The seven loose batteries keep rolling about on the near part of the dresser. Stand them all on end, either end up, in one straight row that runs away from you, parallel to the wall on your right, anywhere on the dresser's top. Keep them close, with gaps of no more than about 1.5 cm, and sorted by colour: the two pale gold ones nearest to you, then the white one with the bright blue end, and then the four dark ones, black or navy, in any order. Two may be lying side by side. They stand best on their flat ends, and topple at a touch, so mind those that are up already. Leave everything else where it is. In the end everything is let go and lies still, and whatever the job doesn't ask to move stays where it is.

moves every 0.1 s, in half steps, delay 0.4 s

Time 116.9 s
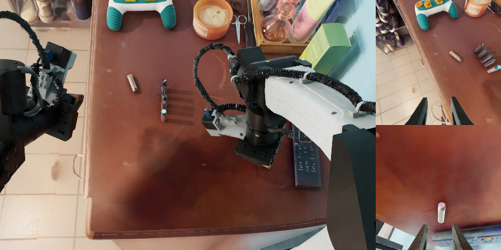C567 R548674310519597487543504590031 L459652329529565570593499462030

R499524504502504493500
R499526504503504495500
R499524504504504494500
R500518506505504496500
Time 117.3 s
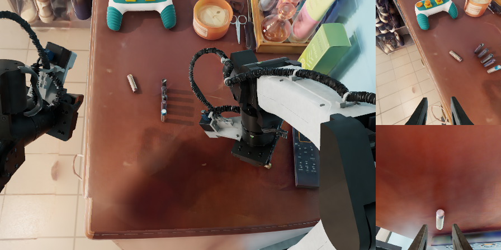C567 R548677310522597486543503590031 L459652329529565570593499462030

R499514503506504498500
R501512502
R500510500
R500510500
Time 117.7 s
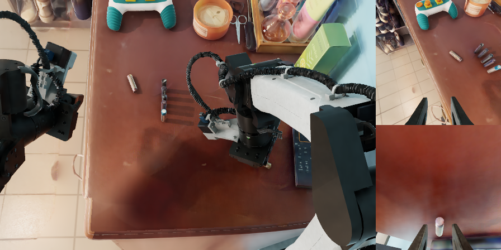C567 R548679310525596485543503590031 L459652329529565570593499462030

R501510497
R501508497
R501506496
hold
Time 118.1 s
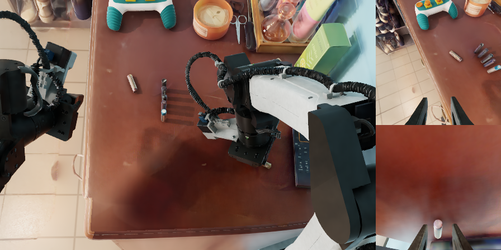C567 R548680311525596486543502590031 L459652329529565570593499462030

hold
hold
hold
hold
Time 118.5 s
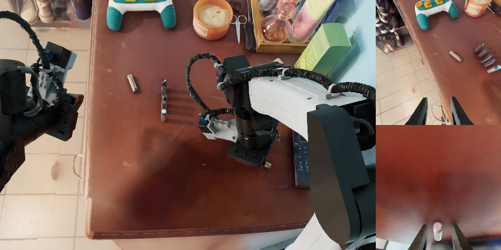C567 R548681311526596487544501590031 L459652329529565570593499462030

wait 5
R499504498498500501469
R499504498499500503469
R499502498499500503489
R497504497499500503491
R497504497499500503491
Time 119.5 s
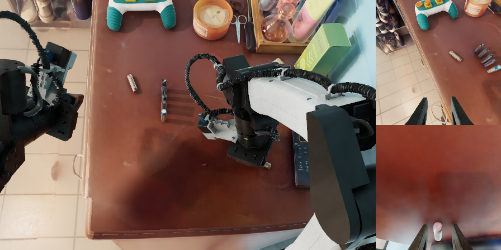C567 R548681311526596487544500590021 L459652329529565570593499462030

R497502497499500503491
R497488499499500504491
R497472497501500508491
R497464497502510508491
R495456497502518508491
R495448497502534508491
R496440499503546510491
R491434505507554510491
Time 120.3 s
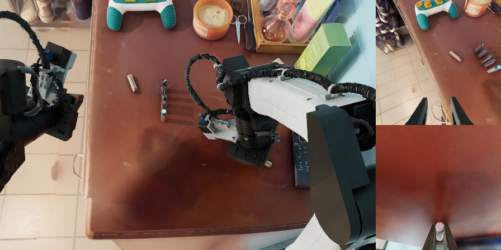C567 R548680311526596488544500590009 L459652329529565570593499462030

R489430504511556513491
R484432501511556515491
R484434501514556517491
R478434505519554519491
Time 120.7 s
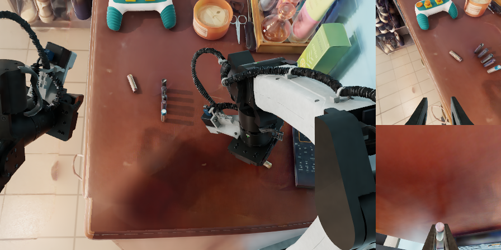C567 R548677311522597486557500582009 L459652329529565570593499462030

R477434507521554521491
R474436510528552522491
R472442511530550522491
R470448510535546523491
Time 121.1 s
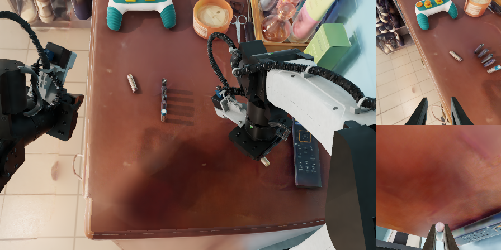C567 R546671311512599488578498562009 L459652329529565570593499462030

R467454515538542521491
R463454522545538521491
R457452530548534520491
R456452533555532520491
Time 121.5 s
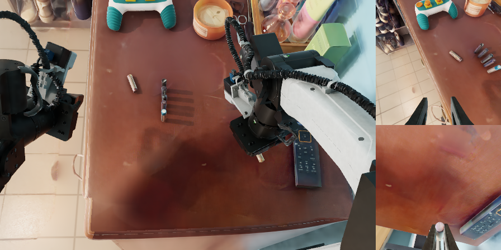C567 R543665312503600499590498544009 L459652329529565570593499462030

R458450539557530520491
R461448542560528517491
R463444548563528513491
R463444550567526512491
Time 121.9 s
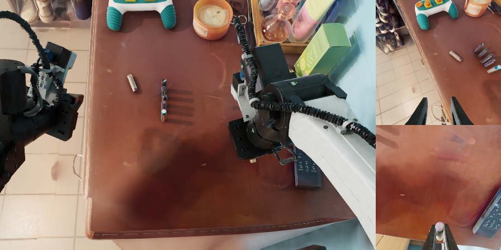C567 R539661311497599516596498528009 L459652329529565570593499462030

R466442551569526512491
R467438555571524513491
R466432557573524512491
R465426555576522514491
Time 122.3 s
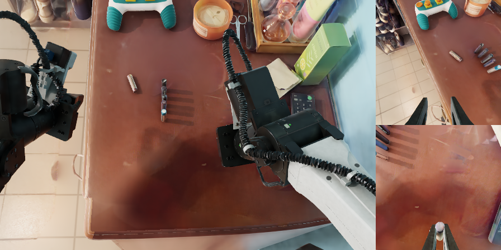C567 R533659312494593537598499519009 L459652329529565570593499462030

R465422555578522515491
R465418553579520517491
R465414553581520518491
R463414550578518519491
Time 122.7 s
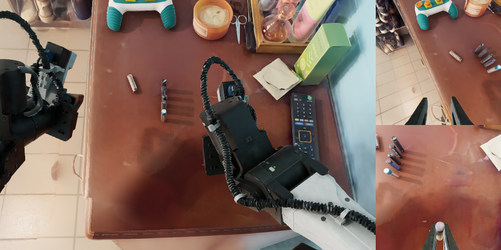C567 R526658314496578562599495513009 L459652329529565570593499462030

R463418548573516519491
R462436544562514518491
R460448540555512516491
R458462534543512516491
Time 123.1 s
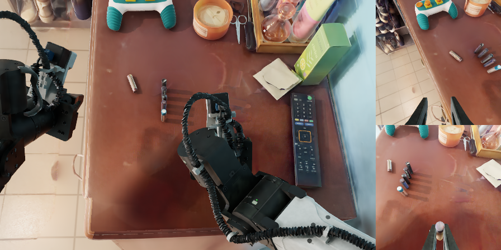C567 R522656317496560580599493510009 L459652329529565570593499462030

R457472530535510518491
R457472529527508519491
R460474525523508518491
R459472524520508517491
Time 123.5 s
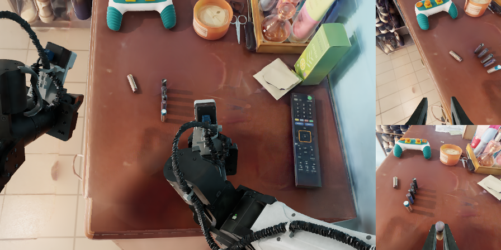C567 R517657320498542591599492507009 L459652329529565570593499462030

R457470522518508517491
R453466523519506519491
R452464526519506519491
R455468525517508520491
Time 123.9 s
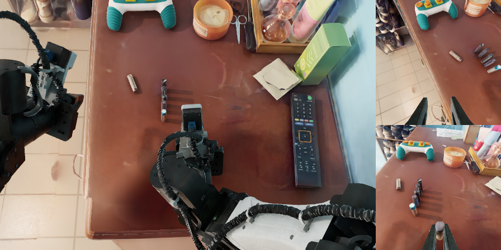C567 R512662322498537593599491505009 L459652329529565570593499462030

R457472524516508518491
R459474522516508518491
R462476520516506516491
R465476522514506517491
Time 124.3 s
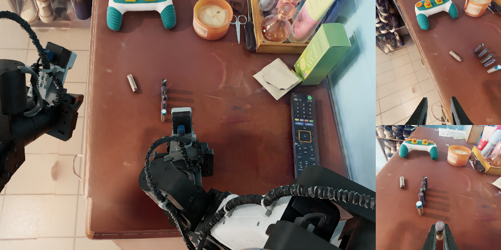C567 R508665322498536593599491506009 L459652329529565570593499462030

R467476523514506517491
R467476523514506517491
R469478522514506517491
R473476521514506517491
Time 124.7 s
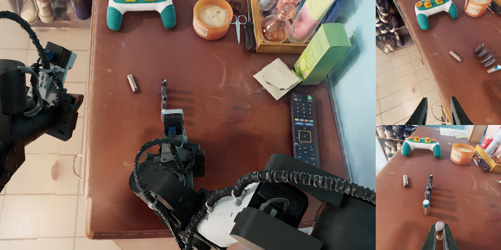C567 R505668323498536593599491505009 L459652329529565570593499462030

R473476521514506517491
R473474521514506517491
R476474522514506517491
R476474522513506515491
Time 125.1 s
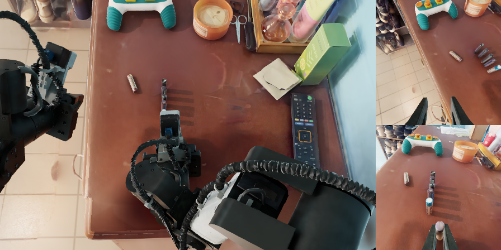C567 R504671324498536593600492505009 L459652329529565570593499462030

R478476522513506515491
R479474521512506513491
R481474519512506513491
R483474518510506512491
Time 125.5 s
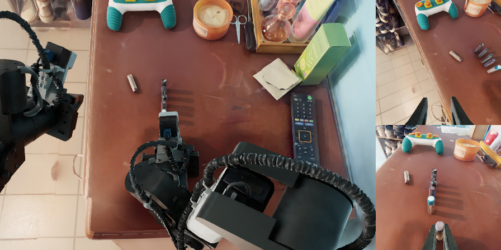C567 R503672324498535594600493505009 L459652329529565570593499462030

R483474518509506510491
R483476518509504510491
R483476518509504510491
R488478514509504508491
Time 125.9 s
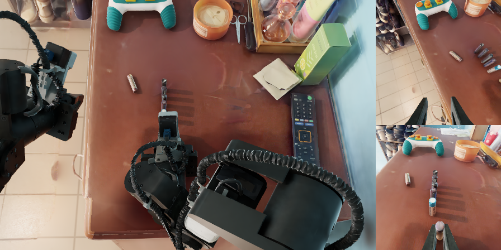C567 R503672325498533594600494504009 L459652329529565570593499462030

R492482509506504504491
R497488505
R501494502
hold
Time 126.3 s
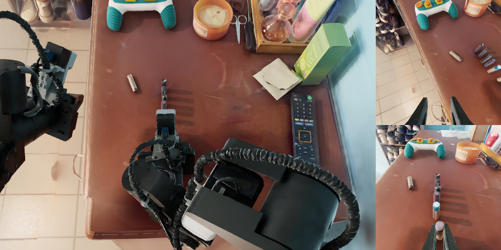C567 R501671326497532595600497504009 L459652329529565570593499462030

hold
hold
hold
R499502504
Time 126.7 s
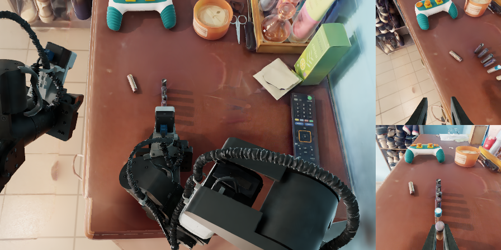C567 R500669327498530595600498502009 L459652329529565570593499462030

R497506509
R497506509
R495512510
R498518507
R498524507
R497524505
R496516506
R496508506
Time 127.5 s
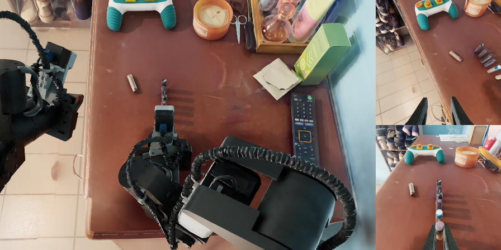C567 R500670327499529596600499502009 L459652329529565570593499462030

R496506506
R497508503
R497508503
R497508503
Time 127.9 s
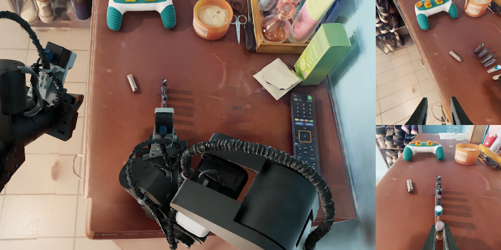C567 R500672328499529596600499501009 L459652329529565570593499462030

R497506503
R496506501
R497506499
R497506499
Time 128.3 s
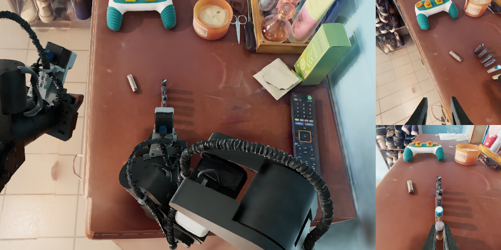C567 R500672328499529596600499501009 L459652329529565570593499462030

R497506499
R499506498
R499506498
R499504498
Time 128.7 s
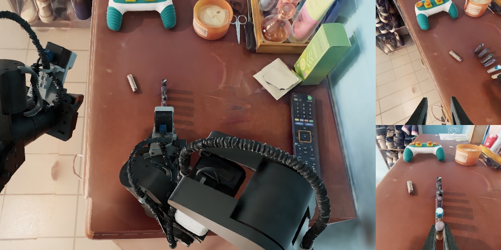C567 R500672328499529596600499501009 L459652329529565570593499462030

R499506498
R499506498
R499506498
R499506498499498498531
R501504497499498498531
R502502499500500500523
R504492501
R506490500
R506490500
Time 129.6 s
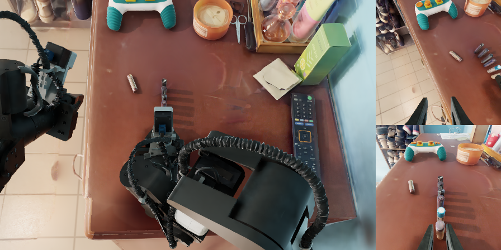C567 R499673328498530595600499503028 L459652329529565570593499462030

R504490501
R504492501
R504492501
R504492501
R504492501
R504492501
R502492499
R500492500
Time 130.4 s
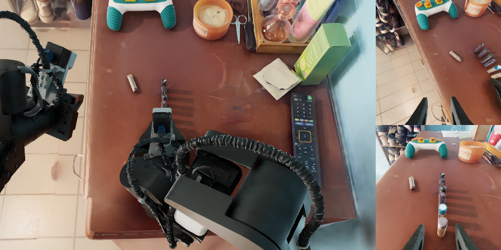C567 R499674328497530595600498504039 L459652329529565570593499462030

R498494501
R498494501
R498496501
hold
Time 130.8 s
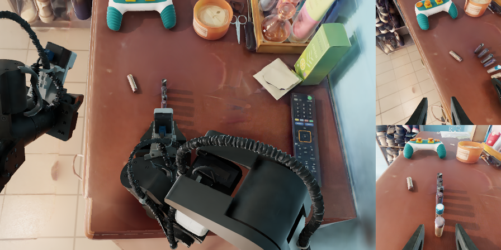C567 R500674328498530595600497503039 L459652329529565570593499462030

hold
hold
hold
R498496494 L504502505492494502500
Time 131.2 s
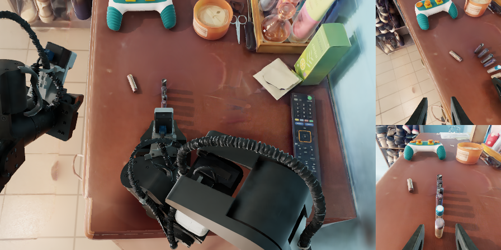C567 R500673328498529596600499502039 L459652329529565570593499462030

R498492488 L507504510485488505500
R501490483 L513510521473476509500
R504494480 L517514528466468511500
R502496474496500493500 L517524532457460511500
R504492472496500493500 L514534531454456513500
R505488469495500491500 L512540530452454513500
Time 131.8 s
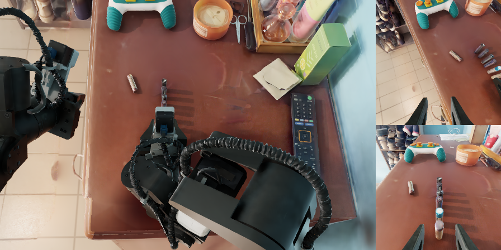C567 R500671328498528596600500502039 L461652331527568568593499464030

R509488470495502491500 L514542525452454513500
R531484478488502489500 L513544521449454512500
R551478488482500489500 L514544519449454510500
R574480502477500486500 L509544508451458510500
